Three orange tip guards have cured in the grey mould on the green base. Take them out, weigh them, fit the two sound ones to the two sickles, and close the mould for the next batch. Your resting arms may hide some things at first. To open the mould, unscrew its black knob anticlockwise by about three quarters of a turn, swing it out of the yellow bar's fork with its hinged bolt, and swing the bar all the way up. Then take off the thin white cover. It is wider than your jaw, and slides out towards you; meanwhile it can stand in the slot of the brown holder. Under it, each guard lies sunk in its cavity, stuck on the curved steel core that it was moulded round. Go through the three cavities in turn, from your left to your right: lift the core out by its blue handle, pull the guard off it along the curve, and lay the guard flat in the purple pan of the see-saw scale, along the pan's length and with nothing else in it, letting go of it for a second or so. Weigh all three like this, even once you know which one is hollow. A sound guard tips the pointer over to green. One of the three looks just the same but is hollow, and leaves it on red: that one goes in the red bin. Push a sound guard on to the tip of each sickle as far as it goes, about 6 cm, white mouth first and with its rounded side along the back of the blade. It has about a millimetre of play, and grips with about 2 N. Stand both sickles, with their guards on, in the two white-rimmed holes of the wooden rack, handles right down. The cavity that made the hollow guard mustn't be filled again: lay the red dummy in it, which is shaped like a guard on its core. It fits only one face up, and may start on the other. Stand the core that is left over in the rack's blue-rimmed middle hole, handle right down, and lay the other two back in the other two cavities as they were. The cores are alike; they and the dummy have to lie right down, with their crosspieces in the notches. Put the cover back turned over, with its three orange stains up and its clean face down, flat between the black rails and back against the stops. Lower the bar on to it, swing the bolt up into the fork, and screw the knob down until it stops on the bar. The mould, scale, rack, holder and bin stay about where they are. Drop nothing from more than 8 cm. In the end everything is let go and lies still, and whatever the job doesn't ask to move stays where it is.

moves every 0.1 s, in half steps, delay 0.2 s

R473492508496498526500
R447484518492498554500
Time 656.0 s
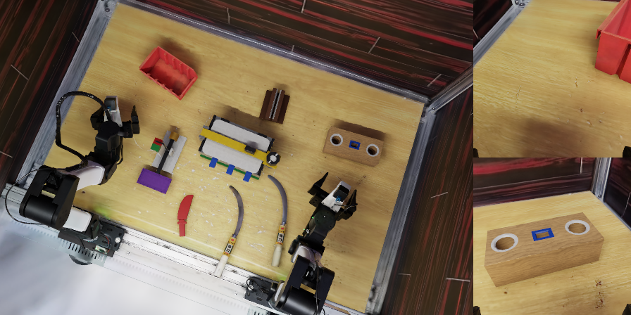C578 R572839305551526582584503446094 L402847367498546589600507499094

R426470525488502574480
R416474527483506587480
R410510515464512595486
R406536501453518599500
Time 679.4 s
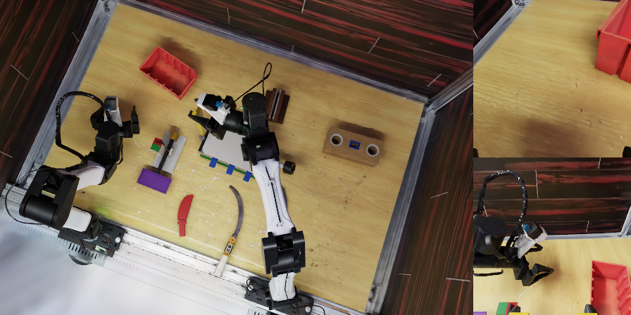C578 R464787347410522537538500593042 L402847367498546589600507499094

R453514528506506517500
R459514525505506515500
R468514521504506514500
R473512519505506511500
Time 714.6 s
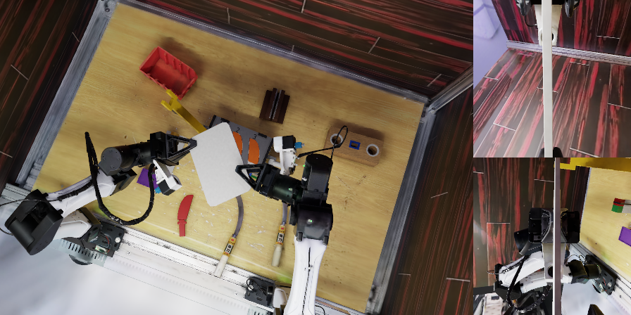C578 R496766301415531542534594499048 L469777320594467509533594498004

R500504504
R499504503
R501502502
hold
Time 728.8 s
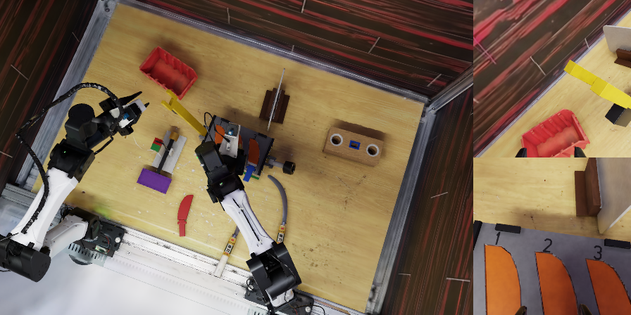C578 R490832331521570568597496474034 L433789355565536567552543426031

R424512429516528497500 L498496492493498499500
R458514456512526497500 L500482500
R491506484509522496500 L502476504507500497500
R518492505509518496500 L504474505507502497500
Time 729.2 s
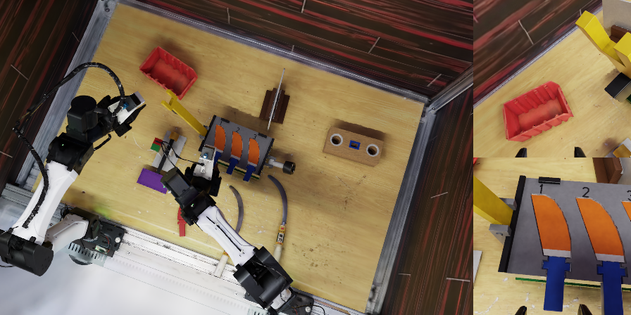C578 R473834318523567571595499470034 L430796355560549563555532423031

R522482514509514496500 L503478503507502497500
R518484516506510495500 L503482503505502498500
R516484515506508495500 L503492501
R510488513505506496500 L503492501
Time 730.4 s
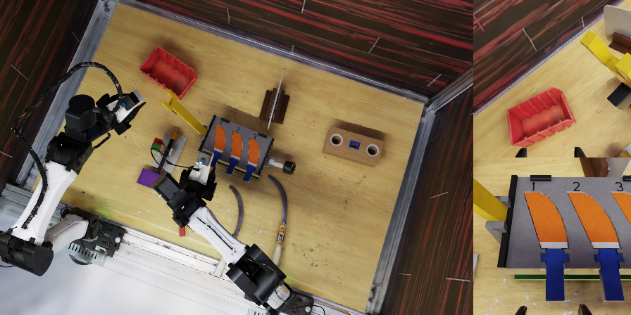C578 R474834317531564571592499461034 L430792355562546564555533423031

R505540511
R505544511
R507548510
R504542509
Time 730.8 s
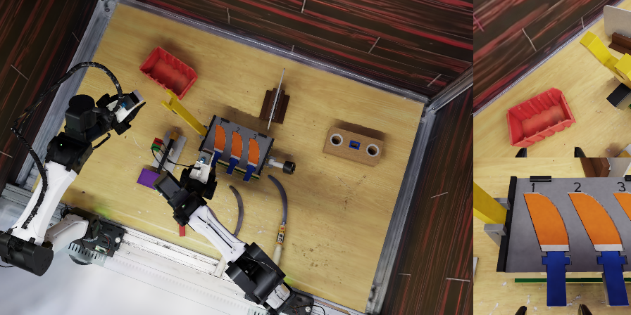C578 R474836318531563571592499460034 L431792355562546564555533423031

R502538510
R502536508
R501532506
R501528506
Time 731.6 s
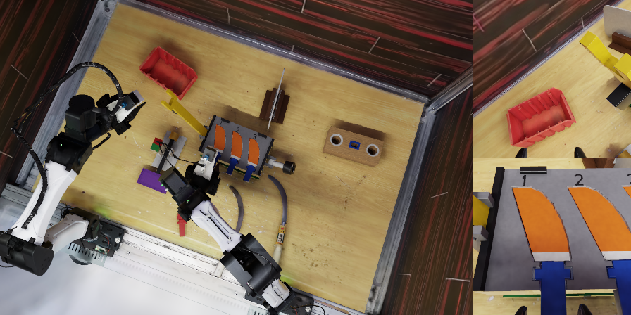C578 R477843322532562571591499459034 L431792355562546564555533423031

R498520496495496502500
R495518494496496502500
R495516494496496502500
R495516494496496502500
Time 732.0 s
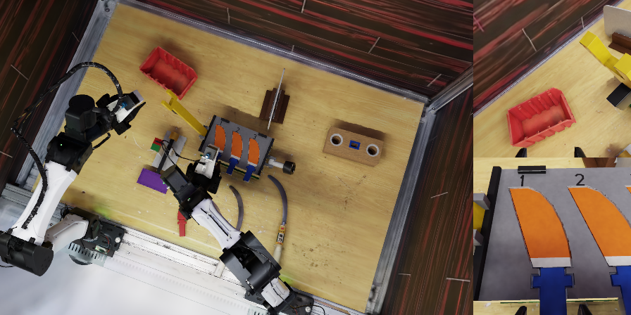C578 R477844323532562571591499459034 L431792355562546564555533423031

R496516491496496502500
R497514493496496502500
R495510494
R495504498
R496500500
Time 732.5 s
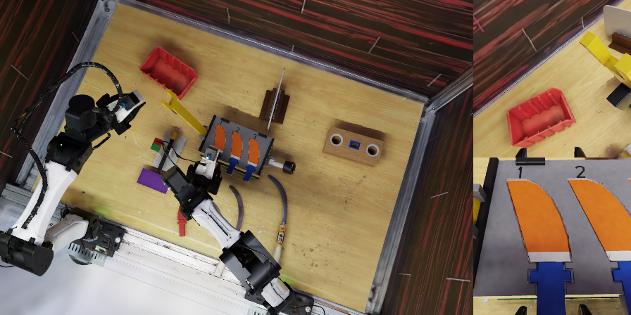C578 R477846323532563571592499460034 L431792355562546564555533423031

hold
hold
R502500499499500498465
R502500499500500500465
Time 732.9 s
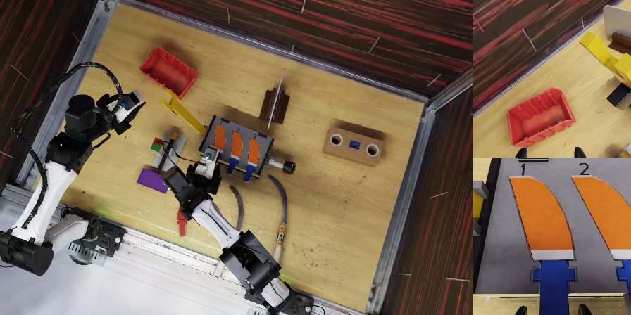C578 R477846323531564571592500461034 L430792355562546564555533423031

R502500499500500500483
R500500500500500500483
R502500499500500500482
R502488499
R500474500
R499462498
R499450498
R500450500
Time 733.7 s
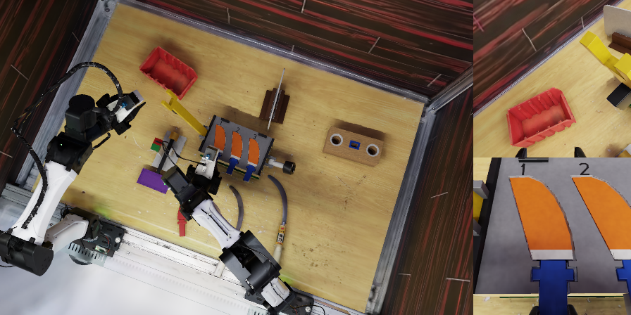C578 R477846323531564571592499461018 L431792355562546564555533423031

R501452502
R501454502
R501454502
R501456502
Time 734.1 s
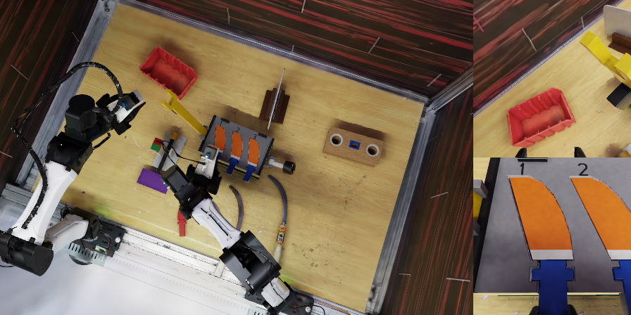C578 R477846323531565569592497461018 L431792355562546564555533423031

R501464502505502502490
R500474504506502499490
R497482508507502501490
R496486511508502503490
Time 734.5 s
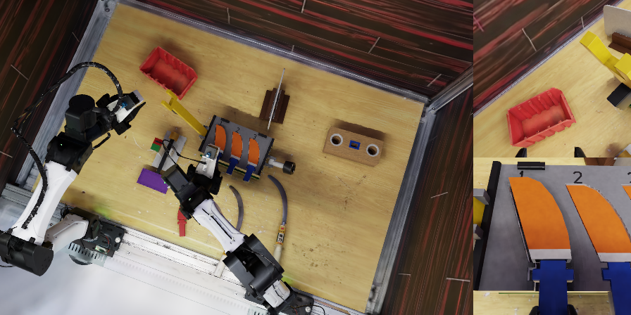C578 R478842322531566568592497461018 L431792355562546564555533423031

R495490509507502501490
R495490509507502501490
R495490509505502502490
R495496504
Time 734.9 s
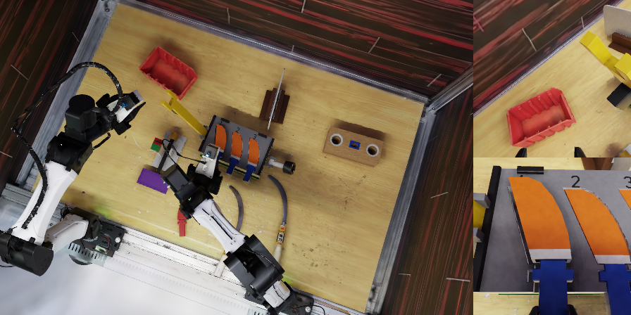C578 R478841322531565569592497461018 L431792355562546564555533423031

R496500502
R497504499
R497504499
R500504500
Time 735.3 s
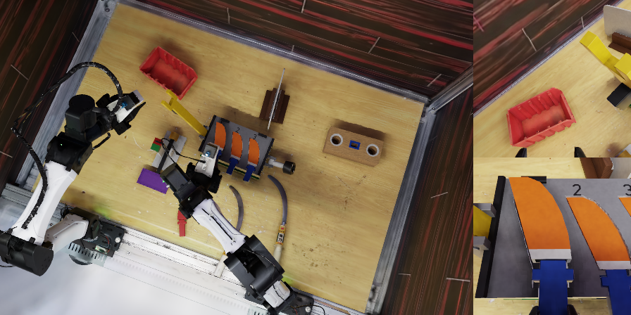C578 R477840323531564570592498460018 L431792355562546564555533423031

R500504500
R500504500
R500504500
R500504500
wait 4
R518476481496472495490 L500522461495526498540
R533450461494446492490 L497542422489552494540
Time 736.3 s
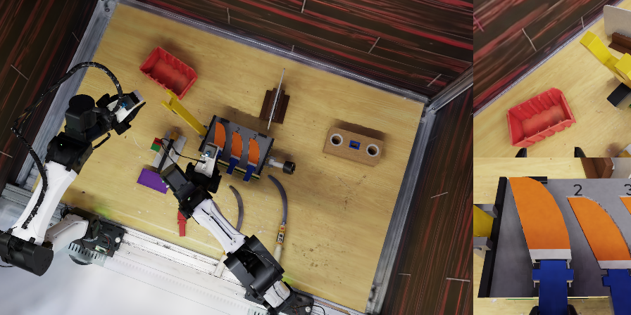C578 R477840323531564570592499460018 L431792355562546564555533423031

R540426444491422489490 L502562389483574486522
R530406451493412490490 L513574364479588479500
R488414464488406488490 L525574352479598472500
R454440462481400482490 L527570347480602470500
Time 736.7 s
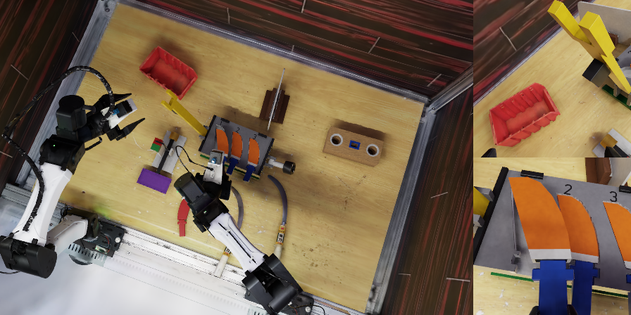C578 R483832316518566573598495480018 L427798348573548549541528413070

R432472461473396475490 L530572350479602468500
R425482462472396473490 L531576352476602467500
R422480469480396476490 L524542388484572470500
R416484475486396478490 L515502423493544475500
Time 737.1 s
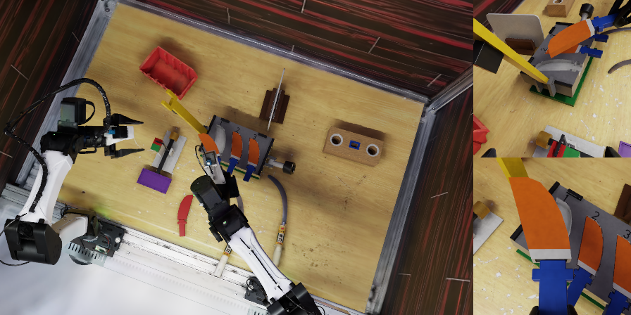C578 R480820312492570571597487523018 L430812331589544505499514401071

R412498481486394480490 L511474447502522479500
R408508482487394482490 L509468463500512485500
R433514482488420488490 L510476469494506487500
R456512481491446495490 L509480472493504490500
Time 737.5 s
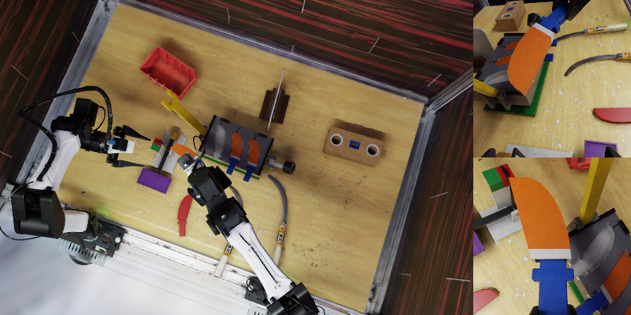C578 R470814311474575561579480558018 L431818323591538484478512403071

R478510481494468501490 L508480474491504491500
R485506487495480504490 L507486477490502493500
R485504491496486506490 L504494485491502495500
R486502493496490506490 L502498490495500498500
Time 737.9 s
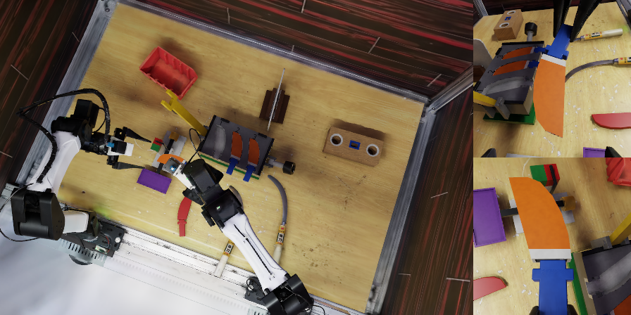C578 R464816309464579549557477579018 L432815321592535482476514404071

R489502496496494506490 L499502494
R492502497498496505490 L498504496
R496502500 L500504500
R498504501
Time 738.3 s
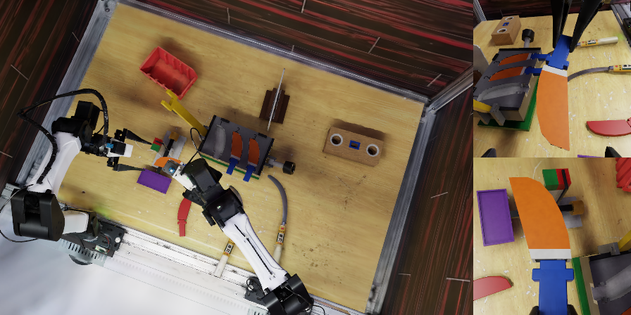C578 R462816308460579546553479582018 L432814320592533481476512404071

R499504503
R499504503
R501504502
R503506501
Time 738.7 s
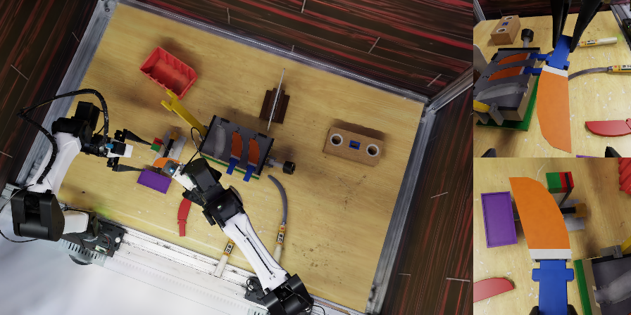C578 R462815308459579546553480583018 L432815319592533481476512404071

R502506499
R504506498
R504504498
hold
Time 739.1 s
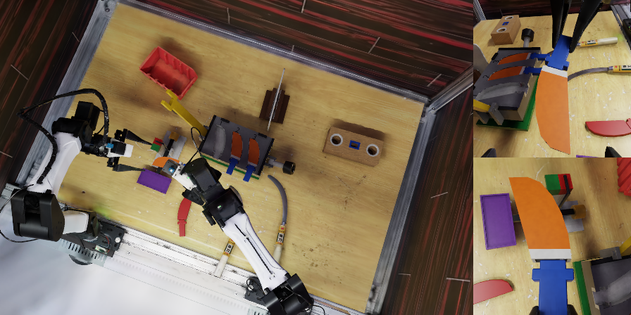C578 R462816309458578546553480582018 L432815320592533481476511404071

hold
hold
L519508494
L537514490497498499500
L536512492
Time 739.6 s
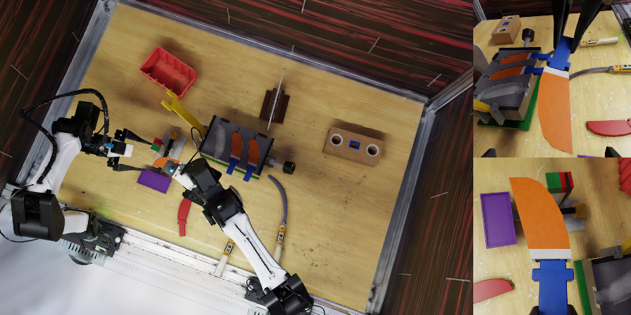C578 R462816309459579546553480583018 L433815320592533481476512404071

L536506506501494497500
L532504516503492497500
L532506512502494499500
L528502514504494498500
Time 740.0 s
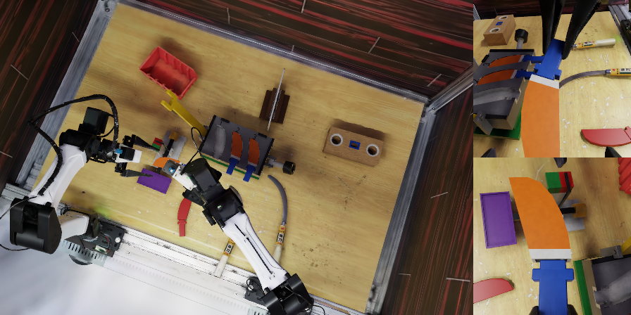C578 R462816309459579546553480582018 L438818316592533480475510404071

L524502518504494500500
L521506517504494500500
L518506516505494502500
L517506514507496501500
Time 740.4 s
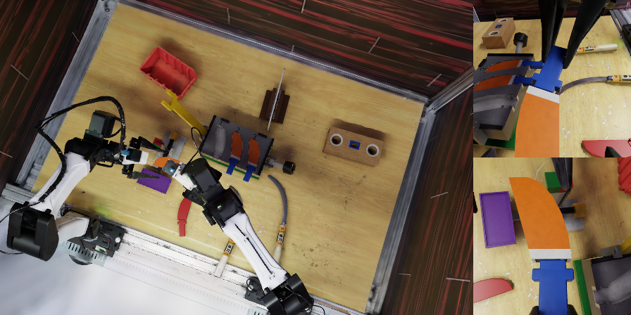C578 R462816309459579546553480582018 L442818315593531480476509403071

L516502515507496501500
L511502515507496501500
L507502515507496501500
L502502514507496501500
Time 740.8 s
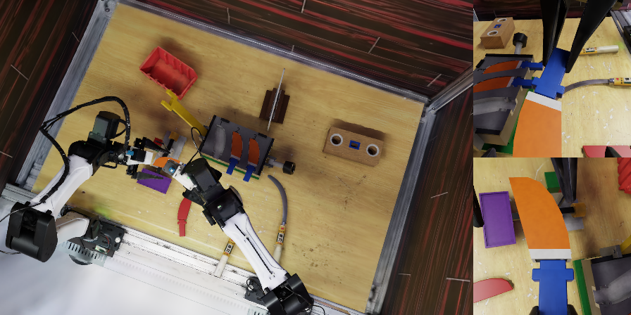C578 R462816309459579546553479582018 L445819315593531479476508403071

L501500513507496501500
L501502513507496501500
L501502511507496501500
L501500511507496501500
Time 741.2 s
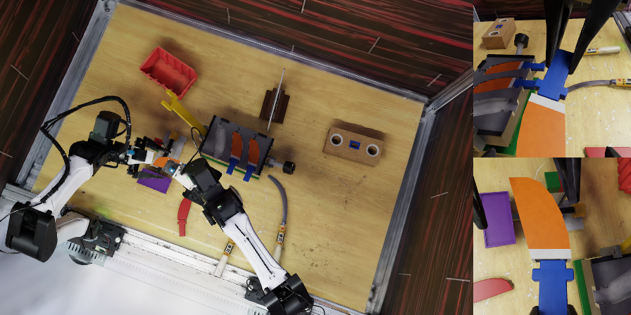C578 R462816309459579546553479582018 L445819315593531480477508403071

L501500506
L500500504
hold
hold
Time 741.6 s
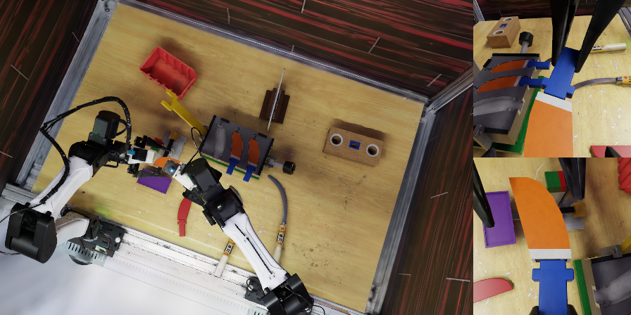C578 R462816309459579546553480582018 L445819316593532483478511403071

hold
L500500500498500501460
L500500500498502501460
L500500500498500501460
